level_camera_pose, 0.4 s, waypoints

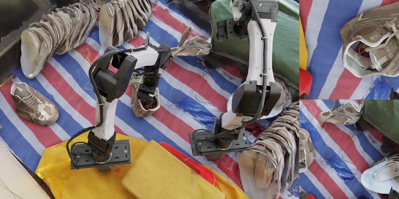R 292 772 735, -8 88 48, 99 2 12, 92. L 1 1055 668, -8 100 -5, 27 7 96, 91. Camera 1232, 1 85 52, 100 -1 0
R573693434492588548599502512092 L500764417492600495527507596091

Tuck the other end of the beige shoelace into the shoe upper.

L502760419495600501530501595092
